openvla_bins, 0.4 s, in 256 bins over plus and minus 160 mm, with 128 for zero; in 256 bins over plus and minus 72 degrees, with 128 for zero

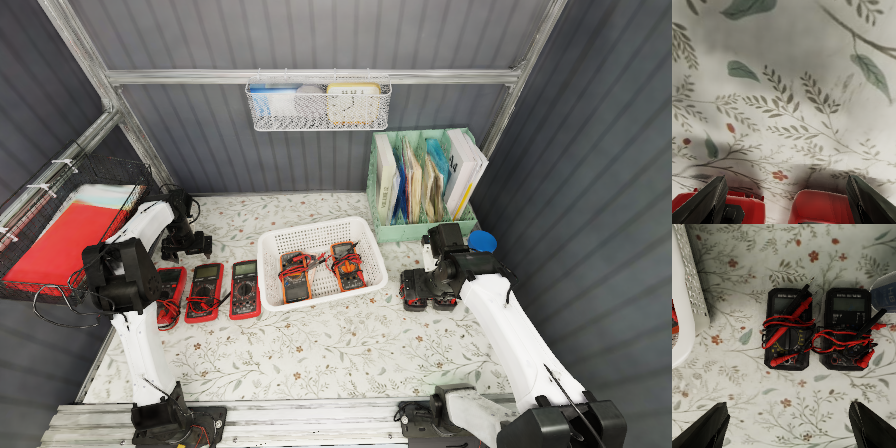R 229 162 706, 0 35 94, 100 -3 1, 85. L -465 108 897, -14 65 75, 95 -12 28, 84. Camera 798, 0 -63 -77

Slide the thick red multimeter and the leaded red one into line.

128 128 128 128 128 128 255 128 128 128 128 128 128 249
